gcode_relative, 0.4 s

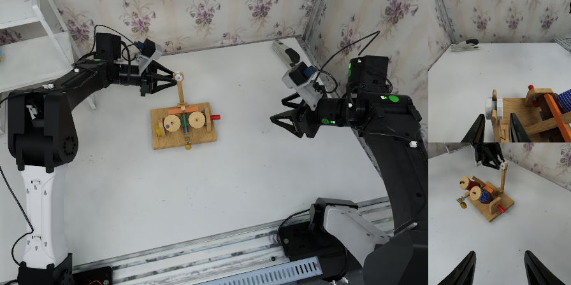R 248 -248 216, 61 60 -52, 71 -71 1, 57. L 485 -13 137, -5 -96 -26, -100 5 2, 29. Camera -115 -8 712, 52 -12 -84, -21 -98 0

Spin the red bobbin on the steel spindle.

T1 G91 G1 X12.2 Y58.3 Z-7.6 A-1.1 B4.2 C-9.7 S57.3
T2 G91 G1 X-16.3 Y29.4 Z7.0 A1.1 B0.4 C3.5 S29.3
